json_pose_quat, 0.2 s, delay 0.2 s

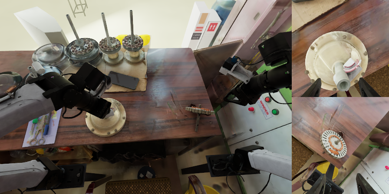R 215 -303 230, 25 21 -95, 63 -77 -1, 52. L 233 183 130, 24 -16 -96, -50 -87 2, 64. Camera -26 36 652, 50 -6 -86, -6 -100 4
{"right": {"position": [0.215, -0.303, 0.230], "rotation": [0.058, -0.929, -0.332, -0.154], "gripper": 0.052}, "left": {"position": [0.233, 0.183, 0.130], "rotation": [0.047, 0.956, -0.252, 0.139], "gripper": 0.064}}

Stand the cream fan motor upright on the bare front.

{"left": {"position": [0.215, 0.203, 0.198], "rotation": [0.029, 0.956, -0.247, 0.155]}}
